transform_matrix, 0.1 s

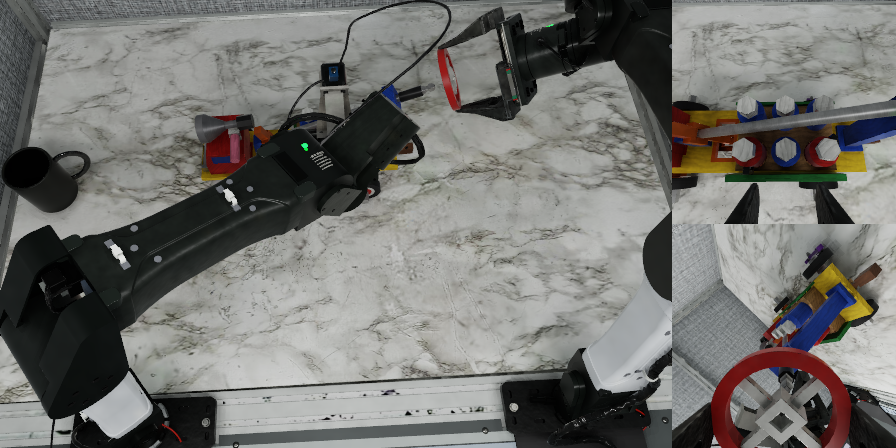R 407 -148 234, 18 80 -58, -71 -30 -64, 83. L 348 18 177, 71 1 -70, 1 -100 0, 37. Camera -24 27 790, 38 -1 -93, -5 -100 -1
right matrix: 0.683 -0.707 0.181 0.407 -0.523 -0.301 0.797 -0.148 -0.510 -0.639 -0.576 0.234; gripper: 0.083
left matrix: 0.705 0.015 0.709 0.348 0.011 -1.000 0.010 0.018 0.709 0.000 -0.705 0.177; gripper: 0.037

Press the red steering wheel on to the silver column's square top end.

right matrix: 0.680 -0.711 0.181 0.407 -0.526 -0.301 0.796 -0.149 -0.511 -0.636 -0.578 0.232; gripper: 0.043
left matrix: 0.709 0.009 0.705 0.353 0.005 -1.000 0.008 0.019 0.705 -0.002 -0.709 0.170; gripper: 0.036
